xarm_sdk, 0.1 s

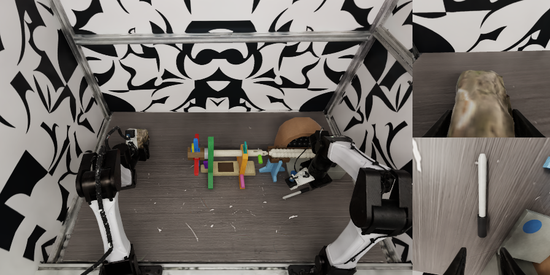R 307 -334 67, 1 -4 -100, 95 32 -1, 38. L 518 359 57, 96 -6 -27, -7 -100 0, 67. Camera -126 59 882, 63 0 -78, 0 -100 0
right.set_servo_cartesian([307.1, -334.3, 66.6, -179.7, 2.6, 108.6])
right.set_gripper_position(354)
left.set_servo_cartesian([518.4, 358.5, 56.9, 179.9, -74.2, -3.6])
left.set_gripper_position(632)

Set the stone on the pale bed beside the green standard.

right.set_gripper_position(362)
left.set_servo_cartesian([502.7, 345.8, 63.7, 180.1, -73.9, -3.6])
left.set_gripper_position(529)
